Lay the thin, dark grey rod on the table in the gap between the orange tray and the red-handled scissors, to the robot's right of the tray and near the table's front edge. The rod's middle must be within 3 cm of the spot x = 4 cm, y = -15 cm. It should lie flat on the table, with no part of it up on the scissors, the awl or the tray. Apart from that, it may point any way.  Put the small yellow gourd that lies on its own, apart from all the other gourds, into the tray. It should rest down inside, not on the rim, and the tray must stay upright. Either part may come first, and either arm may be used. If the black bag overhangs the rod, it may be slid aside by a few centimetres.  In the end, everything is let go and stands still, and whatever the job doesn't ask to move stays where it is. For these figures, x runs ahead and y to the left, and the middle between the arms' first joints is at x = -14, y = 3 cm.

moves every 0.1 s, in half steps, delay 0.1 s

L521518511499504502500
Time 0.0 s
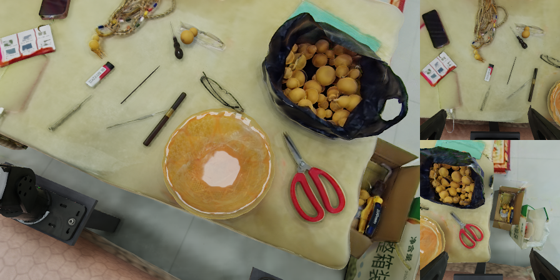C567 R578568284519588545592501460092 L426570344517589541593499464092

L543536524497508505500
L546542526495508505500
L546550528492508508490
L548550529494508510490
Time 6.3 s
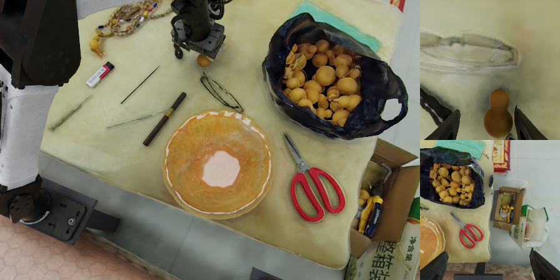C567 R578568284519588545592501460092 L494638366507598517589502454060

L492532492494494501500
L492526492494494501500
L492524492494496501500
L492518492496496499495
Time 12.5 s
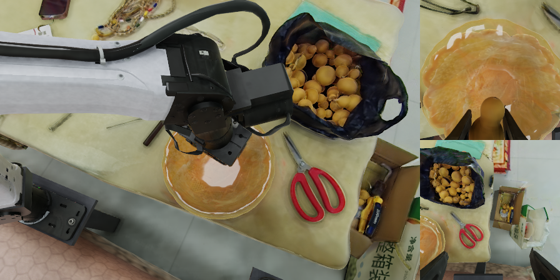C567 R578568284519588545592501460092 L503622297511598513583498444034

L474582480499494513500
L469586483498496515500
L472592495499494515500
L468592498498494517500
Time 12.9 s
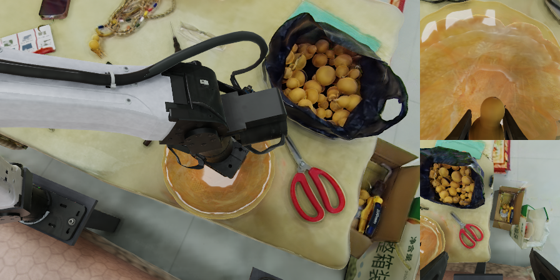C567 R578568284519588544592501460092 L504629295515598514583495444033

L464590497497494521500
L464574497497496521500
L464560497499496519500
L466552496498496517516
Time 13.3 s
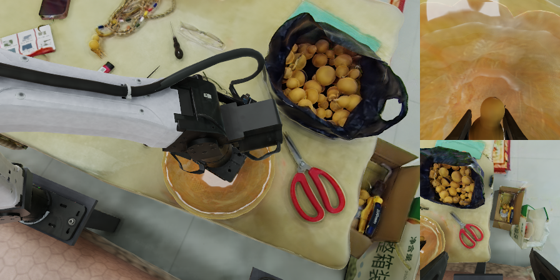C567 R578568284519588544592501460092 L503634295513598514583496444033

L467550498498496517516
L468548498498496517509
L468548498498496517500
L473542499499496515500
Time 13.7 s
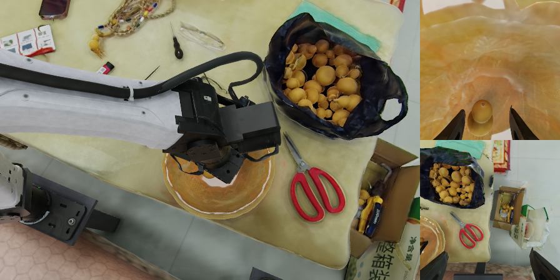C567 R578568284519588544592501460092 L501637294510599513583499445048

L482526500500496508500
L494482500
L500448500
L498410509501502498500
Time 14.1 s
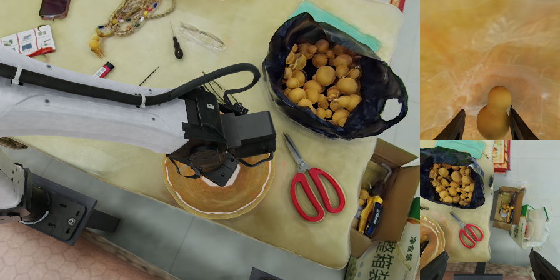C567 R578568284519588544592501460092 L497640294502599513584505446048

L511372520503504489500
L501374539504506483500
L489392556505506478500
L467418568504506484500
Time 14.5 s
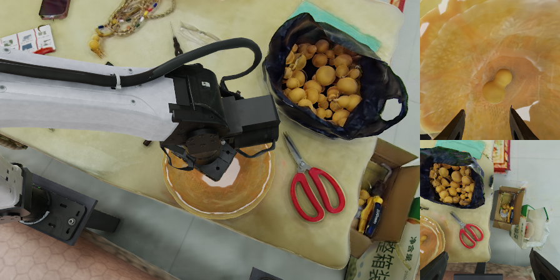C567 R578568284519588544592501460092 L495628295502599513584506446048

L453446569501508489495
L442466566500512494495
L433478564499512496500
L456480540499512496500
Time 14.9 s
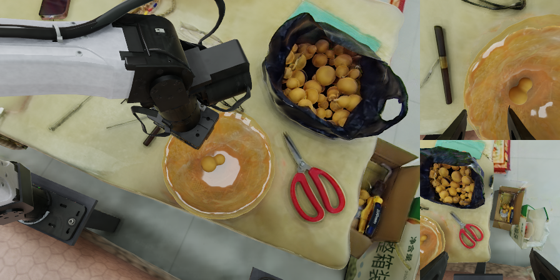C567 R578568284519588544592501460092 L485622308504599514584504447044

L460480539500514494500
L456480546500514492500
L441480560500512492500
L461478541500512492500
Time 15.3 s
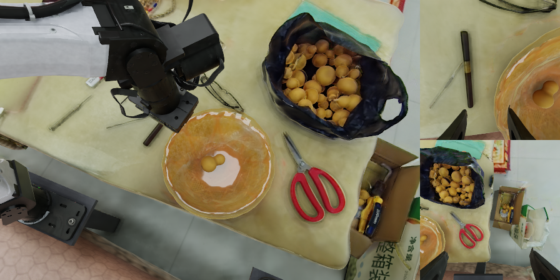C567 R578568284519588544592501460092 L478622315504599514583505445044

L462480538500514492495
L457482544500514492495
L442482558500512492500
L463480540500512492500
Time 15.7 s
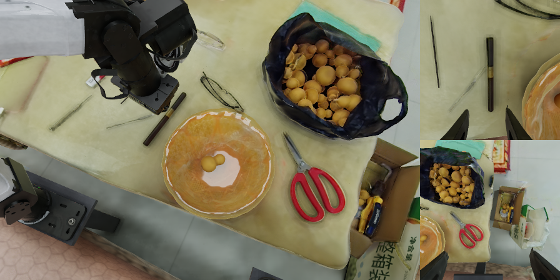C567 R578568284519588544592501460092 L469621324504599514583504444039

L464482538502514491500
L459484543501514489500
L444484557502512491500
L462482538502512491500
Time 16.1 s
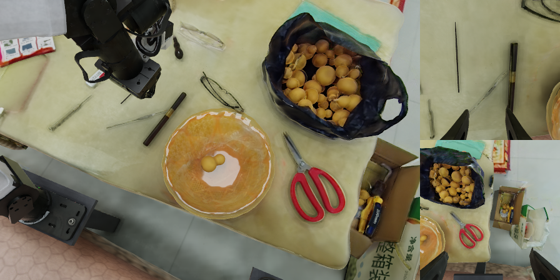C567 R578568284519588544592501460092 L461622333505599514582504443039

L470496536502516491495
L473510542501516489495
L465520548502512491500
L473520531499512494500
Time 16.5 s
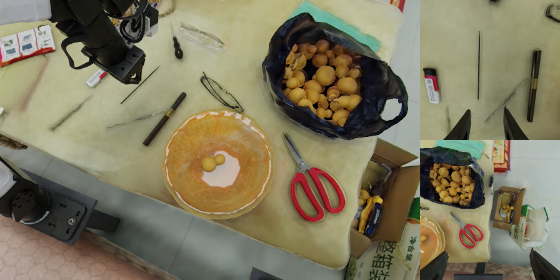C567 R578568284519588544592501460092 L456623339507598516581503441035

L487530516495512497500
L498534509497512495500
L502536508497510495500
L499532504495506495500
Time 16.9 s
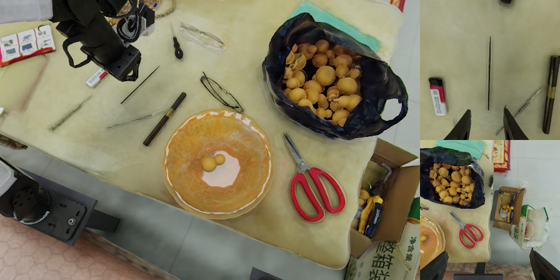C567 R578568284519588544592501460092 L454628343508598516579504439035

L499524504495506495500
L499520504497504495500
L499518504497504495500
L501516504497504495500
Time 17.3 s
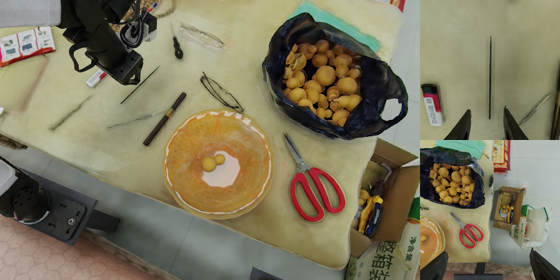C567 R578568284519588544592501460092 L454632344508598516578503438035

L499516502497504495500
L500514502497504495500
L498510500497504495500
L500504500497504495500
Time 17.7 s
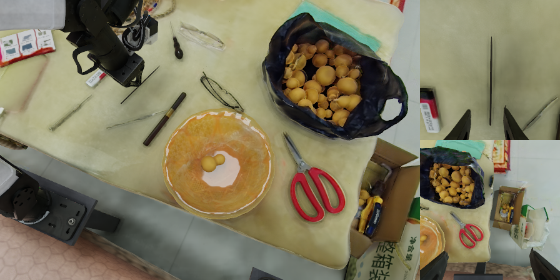C567 R578568284519588544592501460092 L454635345508598515578503438035

L500502500497502495500
L500500502499502494500
L500500502497502495500
L500500500497502495500
hold
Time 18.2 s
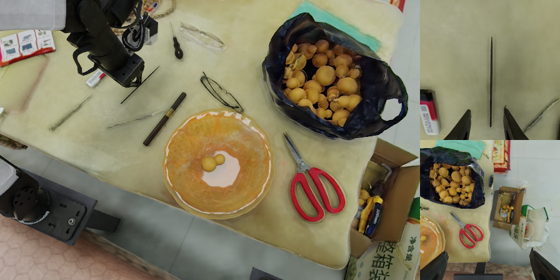C567 R578568284519588544592501460092 L453635345509598515578502438035

hold
hold
hold
hold
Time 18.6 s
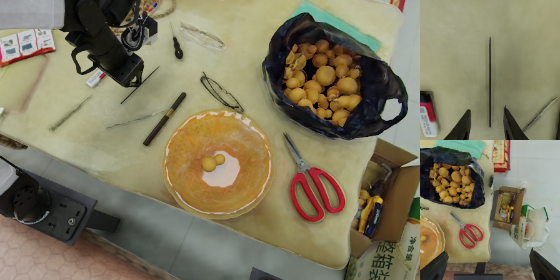C567 R578568284519588544592501460092 L454635345511598514578500437035

hold
L502508501
L505518503
L507526502500500498500
L506532499
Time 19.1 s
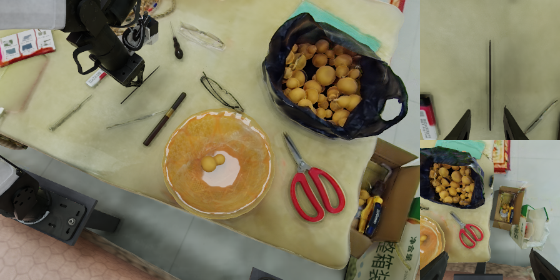C567 R578568284519588544592501460092 L454637346512598514577500437035

L506532499
L504532499
L503530497
L503526497
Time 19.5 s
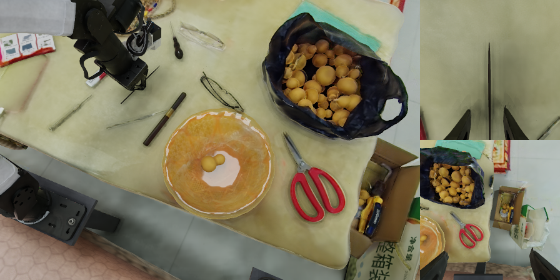C567 R578568284519588544592501460092 L455642346512598514577500437035

L503516497
L503512495
L500512494
L500512494
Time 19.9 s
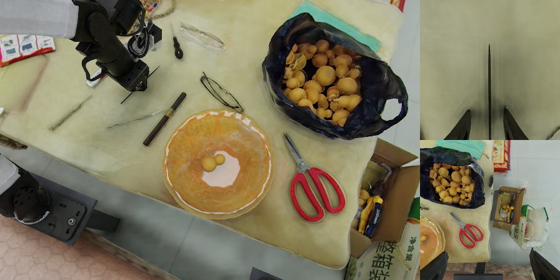C567 R578568284519588544592501460092 L455642347512598515577500437035

L500512494498500500494
L500512494498500500494
L500512492496500501488
L500512490496500501488
L501512489494500501488
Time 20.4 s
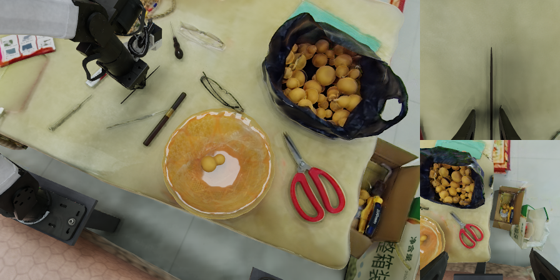C567 R578568284519588544592501460092 L455642347512598516577501437019

L501512487494500500490
L503512487494500500491
L502512485494500500494
L504512484491502498495
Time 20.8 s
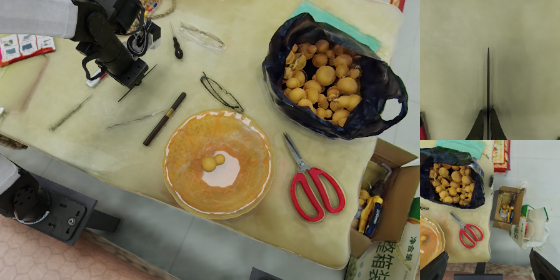C567 R578568284518588544592501460092 L454642348511598517578502437003

L506512482491502498500
L506512482491502498500
L506512482491502498500
L506512482491502498500
L503490481493502498504
L501468477491502498500
L499432480493502498500
L500398492
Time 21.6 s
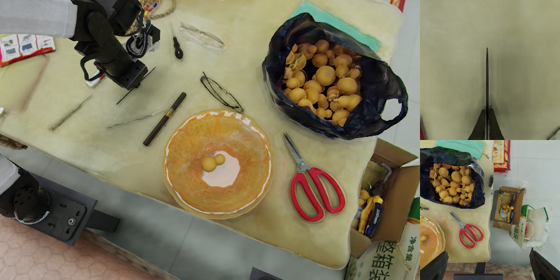C567 R578568284518588544592501460092 L452642343509599508578498437003

L509366518515500492500
L519344536524500488500
L519376536524500488500
L516418531520500491500
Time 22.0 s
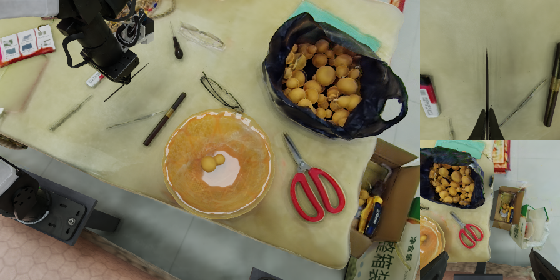C567 R578568284518588544592501460092 L452629341509599506578497437003

L510450522515500494500
L507458519513500495500
L507456521515500494500
L509456520515500494500
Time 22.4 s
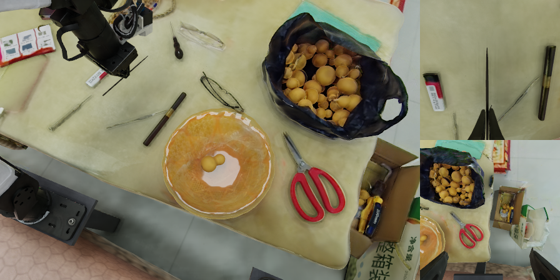C567 R578568284518588544592501460092 L453625342510599507578497437003

L507460519513500495500
L503472514512500497500
L500486506506500500500
L497498503
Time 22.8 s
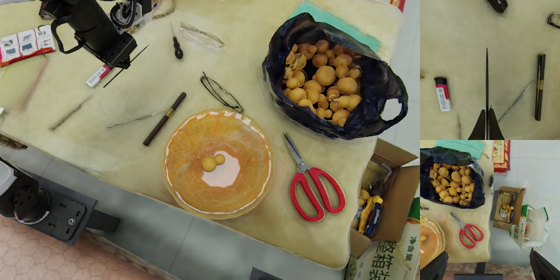C567 R578568284518588544592501460092 L454621344513598513578498437003

hold
hold
L518500483500496502500
L538500464500492502500
L559498446500488502500
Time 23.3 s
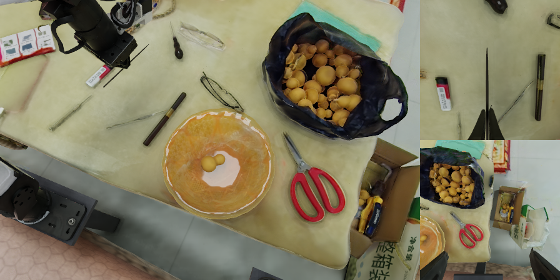C567 R578568284518588544592501460092 L455620343512598513577499437003

L561500439500482502500
L555504439499478502500
L553506439499474502500
L553504439499474504500
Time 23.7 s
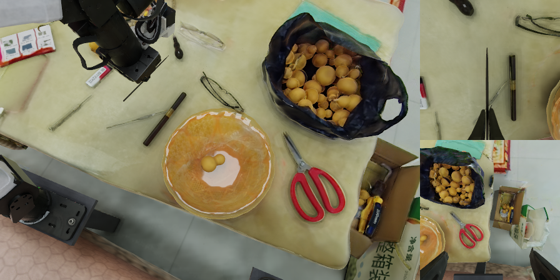C567 R578568284518588544592501460092 L468619333511598515579500439003

L555504441499472504500
L540504463500476502500
L543510465499476504500
L545518458498476507500
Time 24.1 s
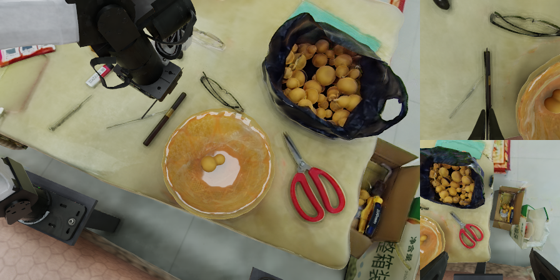C567 R578568284518588544592501460092 L475617325510598517583501444003

L561518446498476507500
L542518461500478506500
L542516461500478506500
L545516458500478506500
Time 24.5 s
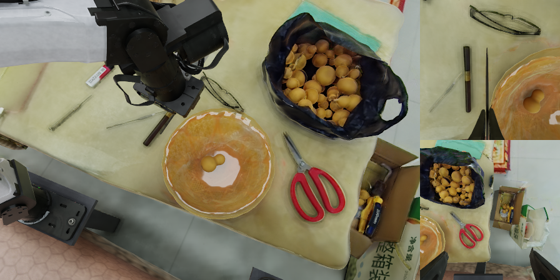C567 R578568284518588544592501460092 L484617316508598517587502450003

L561518446501478506500
L544520460500480506500
L542520461500478508500
L546518460502478508500
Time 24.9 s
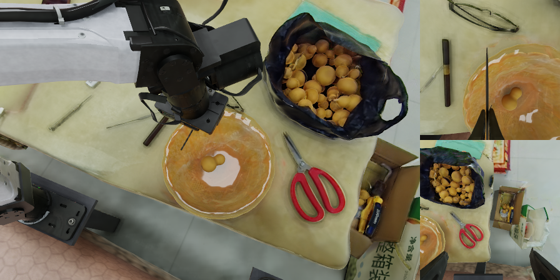C567 R578568284518588544592501460092 L493617309506598517590502456003

L561520446501478506500
L543522458501482506500
L542522461501480506500
L545520458502478508500
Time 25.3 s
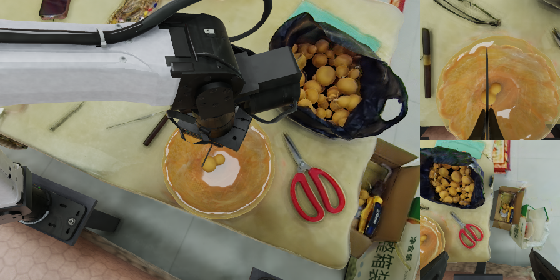C567 R578568284518588544592501460092 L502616301505598518592503460003

L561522446504478507500
L543526458502482508500
L543526458504482507500
L547522457504480507500
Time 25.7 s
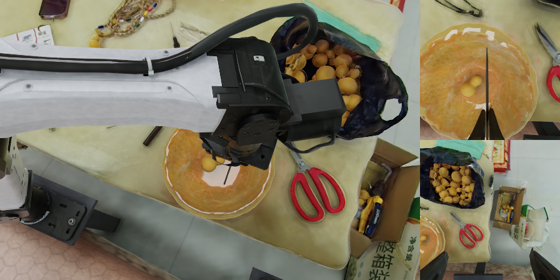C567 R578568284518588544592501460092 L510616294502598518594504466003

L563524445503480505500
L545530458503482505500
L543534458502482501500
L547532457503480497500
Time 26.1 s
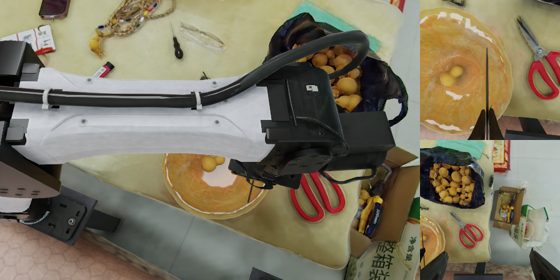C567 R578568284518588544592501460092 L520616285501598519596504473003

L561534446502480491500
L539538457501484498500
L528560464503486503500
L529580468501488506500
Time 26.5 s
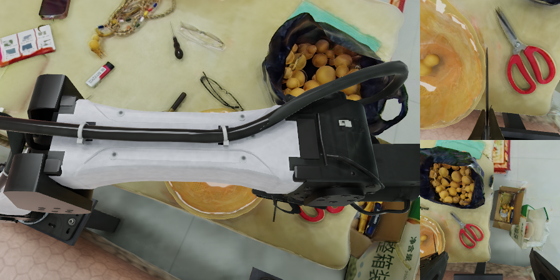C567 R578568284518588544592501460092 L528616278507598519598497478003

L524578473501490506500
L512584481503492512500
L505582488503494514500
L504586493504496516500
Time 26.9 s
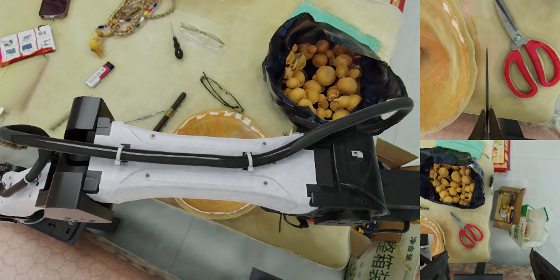C567 R578568284518588544592501460092 L531624275504598519598499481003

L500592494503496520500
L499592494502498518500
L495588495504498516500
L492574494503498512500
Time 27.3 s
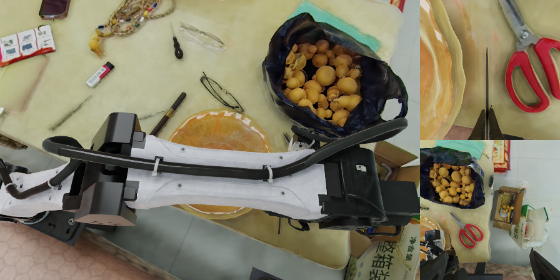C567 R578568284518588544592501460092 L532633275499598519598505482003

L488568495503498512500
L480564495503498514500
L478560495504498516500
L478554495504498516514
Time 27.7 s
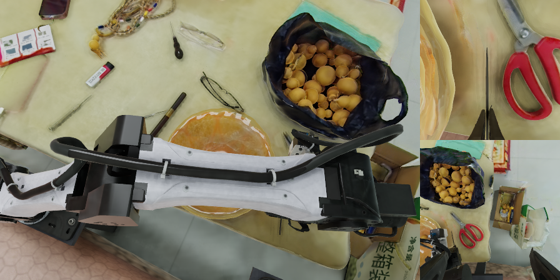C567 R578568284518588544592501460092 L533636275500598519598504482003

L481550497503498514511
L483550496503498514506
L483550496503498514500
L483544496503498512500
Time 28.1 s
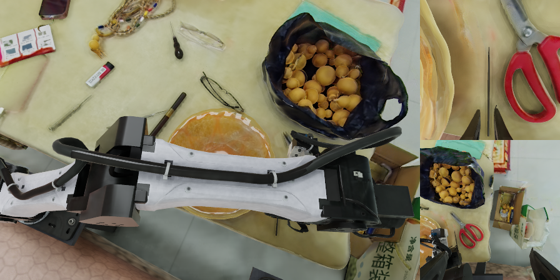C567 R578568284518588544592501460092 L533638275498598520598506482014

L487530497502498508500
L494490500
L500462502
L506438500500500490500
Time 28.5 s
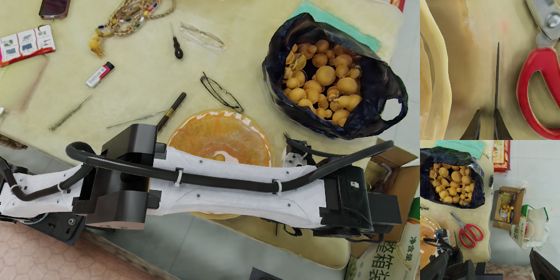C567 R578568284518588544592501460092 L529641274491597521598512483014

L516420500499500480500
L515402501498500474524
L515374501498500467524
L515366501498500467524
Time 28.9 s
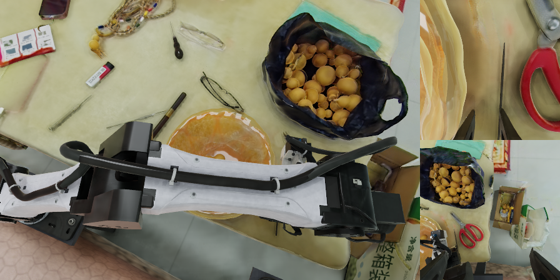C567 R578568284518588544592501460092 L530635274495598520598508483037

L511376501499500469513
L508412500499500478506
L504438501499500486500
L504454499499500488500
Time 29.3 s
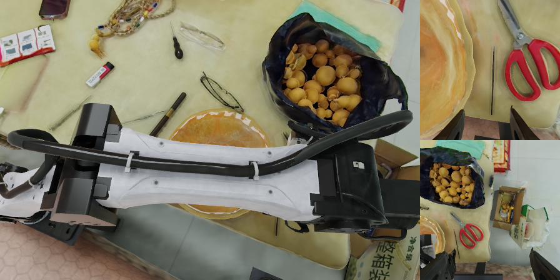C567 R578568284518588544592501460092 L531625274504598520599500483049

L504456499499500488500
L502456500500502490500
L504454499499502488500
L504456499499502488500
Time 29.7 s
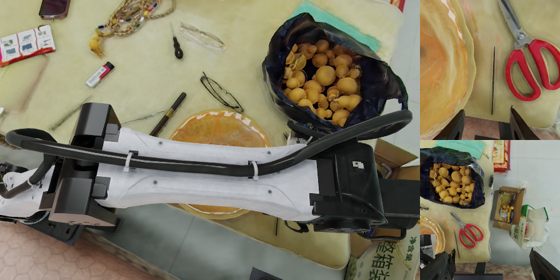C567 R578568284518588544592501460092 L531624274505598520599499483049

L504466499500502492500
L500486500
hold
L502506500
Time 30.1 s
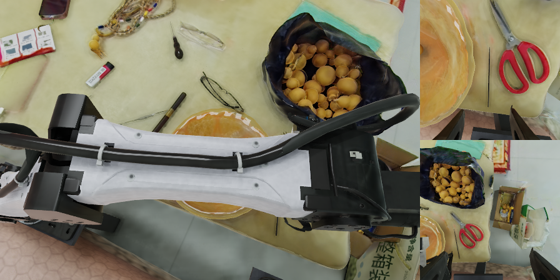C567 R578568284518588544592501460092 L531619274509598520598494483049

L500506500
L502506501
L502506500
L502506501
L502506500
L502504500
L502506500
L504504501
L500508500
L500510500
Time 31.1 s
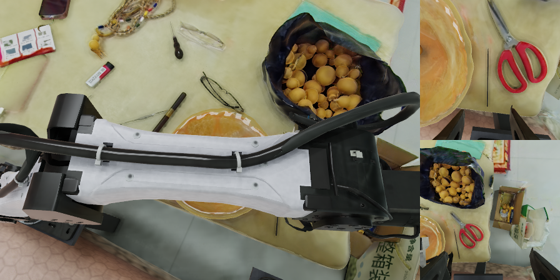C567 R578568284518588544592501460092 L532618274510597520598493483049

L500510500
L498510500
L500506500
hold
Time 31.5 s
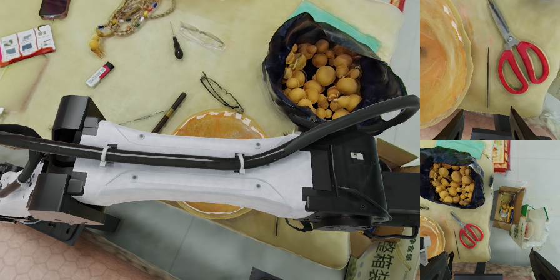C567 R578568284518588544592501460092 L532620274509598520598494483049

hold
hold
hold
hold
